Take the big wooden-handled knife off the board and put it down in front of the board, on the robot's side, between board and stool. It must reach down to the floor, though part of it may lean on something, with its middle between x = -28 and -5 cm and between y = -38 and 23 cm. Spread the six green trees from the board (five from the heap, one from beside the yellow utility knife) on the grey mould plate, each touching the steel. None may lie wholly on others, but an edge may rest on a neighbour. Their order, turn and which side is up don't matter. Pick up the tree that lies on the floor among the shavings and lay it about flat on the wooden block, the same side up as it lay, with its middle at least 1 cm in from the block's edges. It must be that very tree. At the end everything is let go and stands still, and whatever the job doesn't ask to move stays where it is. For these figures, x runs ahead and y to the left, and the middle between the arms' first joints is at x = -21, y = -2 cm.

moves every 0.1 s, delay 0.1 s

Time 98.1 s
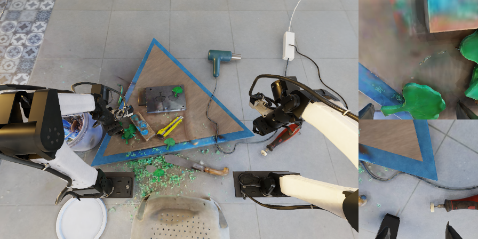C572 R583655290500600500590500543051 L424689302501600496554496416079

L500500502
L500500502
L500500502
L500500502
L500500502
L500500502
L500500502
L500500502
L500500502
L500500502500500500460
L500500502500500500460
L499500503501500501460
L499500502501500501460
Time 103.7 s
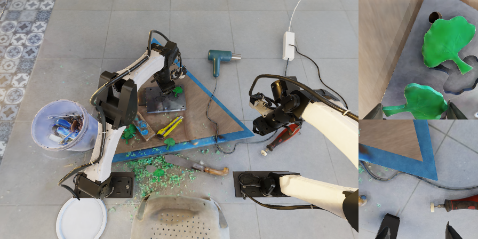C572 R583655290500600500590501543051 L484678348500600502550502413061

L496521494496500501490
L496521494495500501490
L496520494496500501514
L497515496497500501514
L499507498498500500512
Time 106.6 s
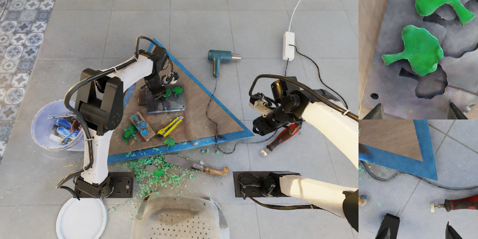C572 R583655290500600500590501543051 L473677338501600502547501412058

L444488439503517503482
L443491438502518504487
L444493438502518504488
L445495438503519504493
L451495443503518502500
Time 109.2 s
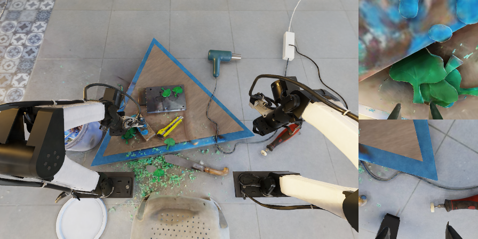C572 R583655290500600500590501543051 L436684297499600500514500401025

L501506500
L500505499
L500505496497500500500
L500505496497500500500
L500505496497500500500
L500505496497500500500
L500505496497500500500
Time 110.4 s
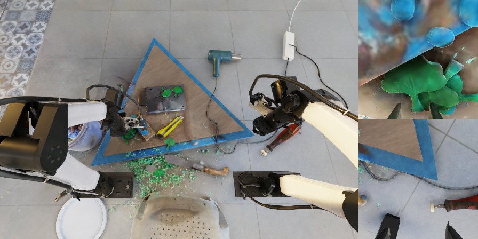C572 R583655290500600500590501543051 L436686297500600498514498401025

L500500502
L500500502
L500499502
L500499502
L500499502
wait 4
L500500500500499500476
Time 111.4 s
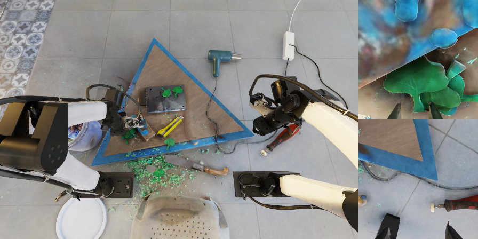C572 R583655290500600499590501543051 L436686297500600498514499401025

L500500500500499500476
L500500500500499500491
L500500500500499500491
L500500500500499500491
L501491505503500500491
L501482510505500500491
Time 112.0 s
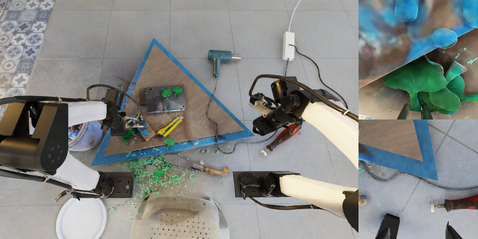C572 R583655290500600499590501543051 L436686297500600498514498401011

L501469512506500499491
L502459516508500499491
L501468507504500500491
L500482496499500500491
L499493493
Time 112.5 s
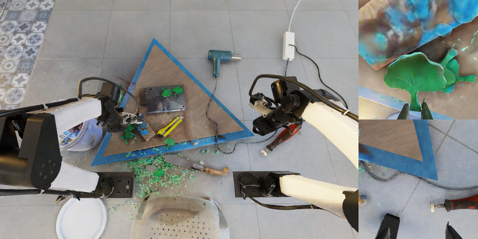C572 R583655290500600499590501543051 L436677299500600499514499401011

L500494498
L500494502
L500494503
L500495503
L500495503
L500495503
L500496502
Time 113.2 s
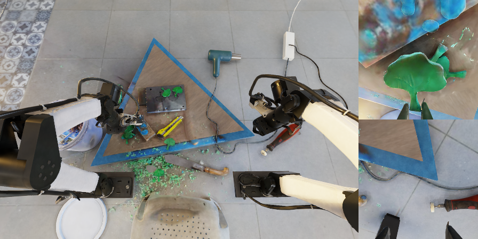C572 R583655290500600499590501543051 L436676297500600497514497401011

L500498501
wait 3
L506504503499498500491
L512509507497496501491
L523511523498492501491
L530513535498488501491
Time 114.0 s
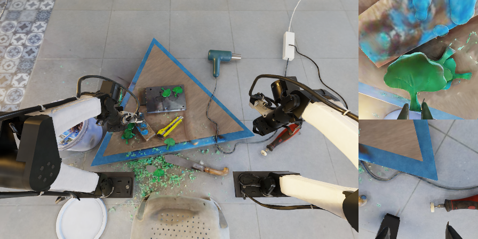C572 R583655290500600499590501543051 L438675301500600499515499401011

L535513549500483501491
L538513558501480502491
L541516561501478502491
L542518560502477502491
L533521551501479502491
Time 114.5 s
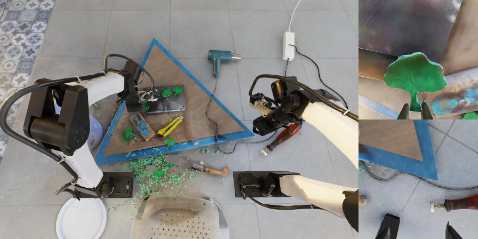C572 R583655290500600499590501543051 L454677325501600503533502405011

L524524542500481502491
L513519528500486502491
L508513519501491502491
L504510508500495503491
L503510503500498503491
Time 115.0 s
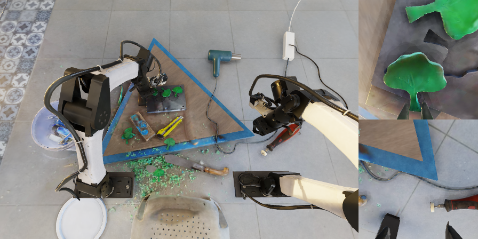C572 R583655290500600499590501543051 L462680342502600507549506413011

L501515497498499503491
L501516495497499503491
L501516494497499504491
L501516495497500503491
L501513496498500503491
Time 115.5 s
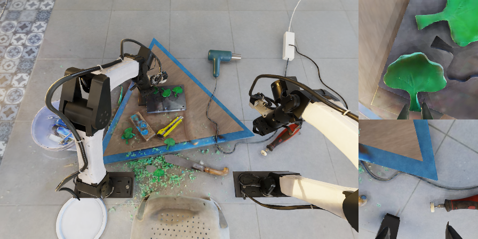C572 R583655290500600499590501543051 L462680343501600508550506414011

L500507498
L499502500500500501519
L499501500500500501519
L500500500500500500514
hold
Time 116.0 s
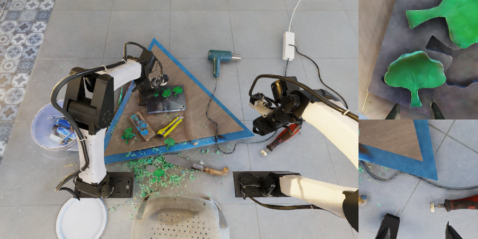C572 R583655290500600499590501543051 L462683342499600506550506414028

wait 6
L502486505503500499500
L503471509507500498500
L504465512509500497500
L504459513511500497500
L498465499508498497505
L491476484504496498505
L481487464500490498516
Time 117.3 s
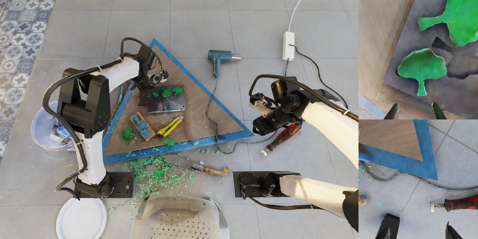C572 R583655290500600499590501543051 L463676342500599511551509414031

L475492453499486497514
L471491441498482496524
L470490434498479496518
L470492430499477496519
L470496428499476496511
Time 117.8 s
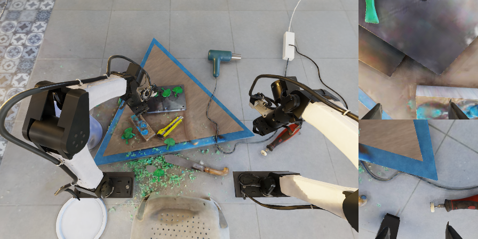C572 R583655290500600499590501543051 L453677318499600505565504424066

L472497434500478497509
L476498441501480497500
L487497465502485497500
L493496483503489497500
L498497496503493498500
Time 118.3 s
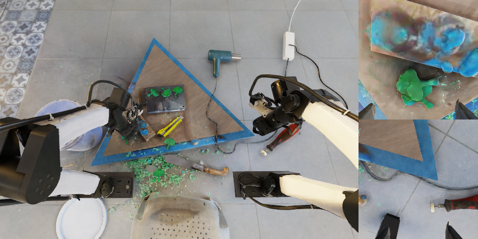C572 R583655290500600499590501543051 L443677294499600503580502441077

L498497497503496498500
L498497498502497498500
L498497497502498498500
L499497498
hold
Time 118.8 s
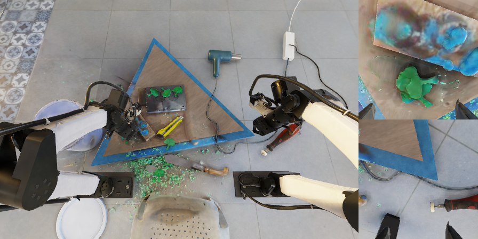C572 R583655290500600499590501543051 L443676294501600505583502444077

hold
hold
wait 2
L499509498498499501500
L499517495495498501500
L498527493492498502500
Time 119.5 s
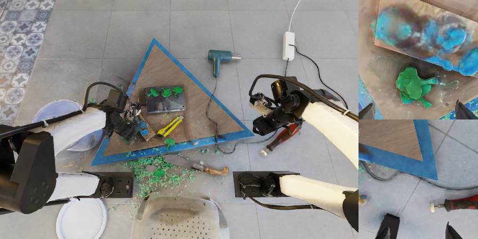C572 R583655290500600499590501543051 L443676294501600506584502445077

L498535491490497502500
L498531494492497502500
L499525495494498502500
L499516498497499501500
L500510499
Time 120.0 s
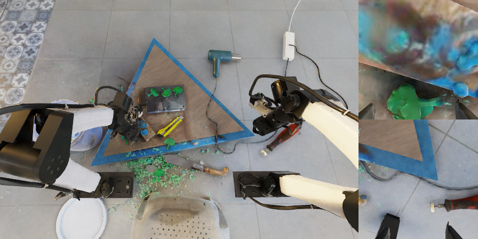C572 R583655290500600499590501543051 L443686294500600500585500448077

L499507498
L499506497
L499506497
L499506497
L499506497
L499506497
L499504499
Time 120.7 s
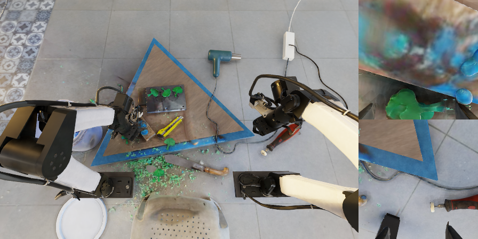C572 R583655290500600499590501543051 L443687294500600499585500448077

hold
L500500502
L500499503
L501499503
L501499503
L500499502
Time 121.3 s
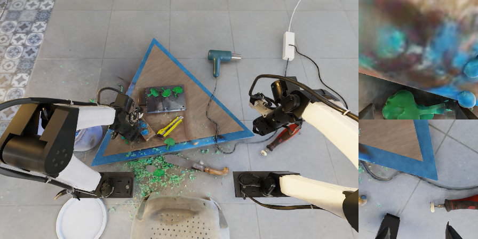C572 R583655290500600499590501543051 L443688293500600498585499448077

hold
hold
hold
L500500500501500500460
L500500500501500500460
L500500500500500500460
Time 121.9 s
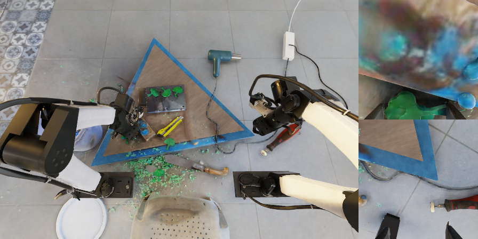C572 R583655290500600499590501543051 L443688294500600498585499448058

L500500500500500500460
L500500500500500500460
L501491505503500500490
L502482509505500499490
L503469512506500499490
L503459515507500499490
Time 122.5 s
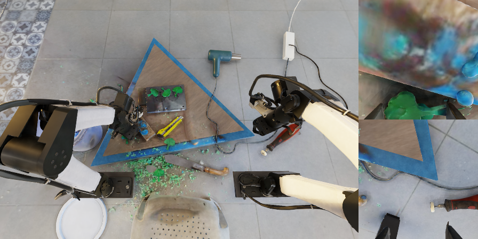C572 R583655290500600499590501543051 L443686294500600499585500448058

L501469507503500500490
L499482496498500501490
L498493492497500501490
L499495497
L500495501
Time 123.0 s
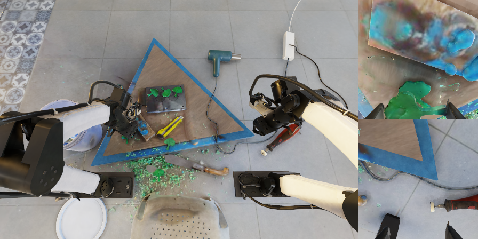C572 R583655290500600499590501543051 L443678294500600498585499448058

L500495501
L500495501
L500495501
L500495501
L500496500
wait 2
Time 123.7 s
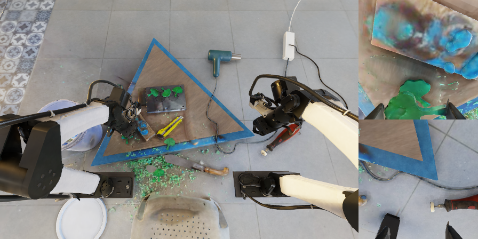C572 R583655290500600499590501543051 L443677294500600499585500448058

hold
hold
L508504500498501500490
L515508501496502501490
L528509510496502501490
L537510517496501501490
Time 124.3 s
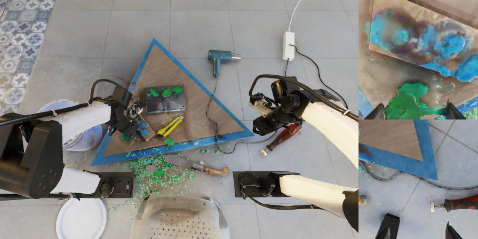C572 R583655290500600499590501543051 L446677295500600499585500447058

L549509527
L556509533498497501490
L561511535499496501490
L562512534499495501490
L562513534498495501490
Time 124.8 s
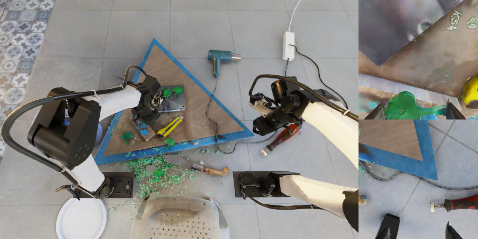C572 R583655290500600499590501543051 L468678309499600498583500445058

L561515535498496501490
L559517534499496501490
L558519532498497501490
L544523528498496501490
L532526525498496501490
